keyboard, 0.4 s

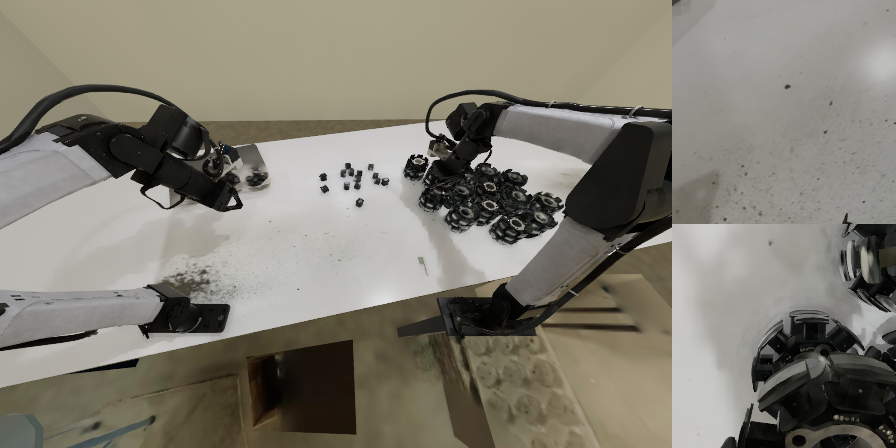R 332 456 451, -4 98 17, 97 -1 26, 34. L -282 383 318, 15 93 33, 90 0 -43, 47. Camera 573, -1 84 54, 100 1 0

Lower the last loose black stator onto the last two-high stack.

R> d1 x34
